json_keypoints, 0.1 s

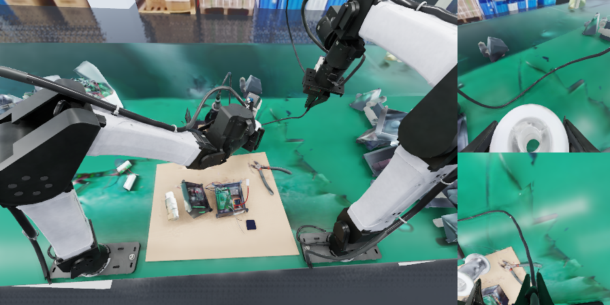R 355 -272 193, 16 4 -99, -31 -95 -9, 5. L 330 -104 129, 75 -53 -39, -58 -81 -2, 65. Camera -83 -2 552, 59 -5 -80, -5 -100 2
{"right": {"points": [335.4, -277.6, 311.0, 358.6, -260.5, 193.9, 350.9, -284.2, 191.5]}, "left": {"points": [239.8, -40.3, 176.3, 305.2, -138.5, 128.3, 355.0, -69.1, 130.2]}}

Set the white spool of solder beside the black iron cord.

{"right": {"points": [335.4, -277.5, 311.2, 357.9, -262.7, 193.8, 351.7, -281.7, 192.0]}, "left": {"points": [241.4, -59.4, 176.0, 323.3, -138.1, 131.2, 347.2, -100.8, 131.5]}}
